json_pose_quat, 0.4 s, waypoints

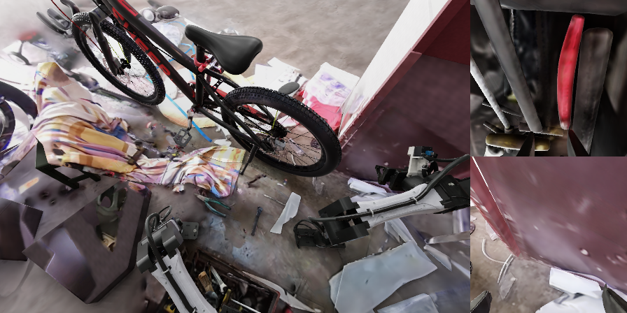R 185 -478 309, 83 -4 -56, -4 -100 1, 92. L -286 45 109, 0 -12 -99, -95 30 -4, 26. Camera -156 38 916, 51 3 -86, 6 -100 0
{"right": {"position": [0.185, -0.478, 0.309], "rotation": [0.013, 0.882, -0.014, 0.471], "gripper": 0.092}, "left": {"position": [-0.286, 0.045, 0.109], "rotation": [0.035, 0.589, -0.806, 0.050], "gripper": 0.026}}

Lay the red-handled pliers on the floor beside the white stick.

{"left": {"position": [-0.296, 0.037, 0.127], "rotation": [0.076, 0.589, -0.803, 0.060], "gripper": 0.028}}
